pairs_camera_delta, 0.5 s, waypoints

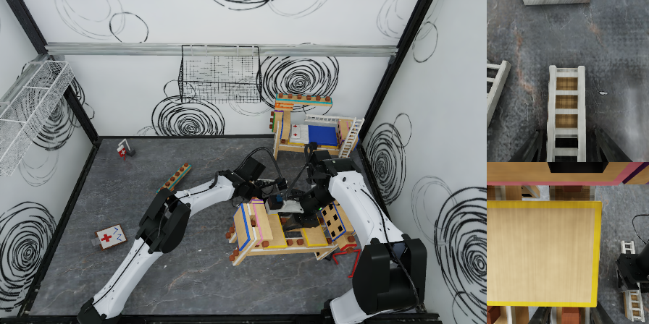R 111 167 788, -59 58 56, -18 -77 61, 32. L 98 149 1021, 62 43 66, 15 76 -63, 52. Camera 897, 1 -64 -77

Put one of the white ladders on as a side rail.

R: position x=+0 y=+0 z=+0 grip=-32 | L: position x=+4 y=-4 z=-2 rotation rx=+1.0 ry=+0.6 rz=-0.2 grip=-1
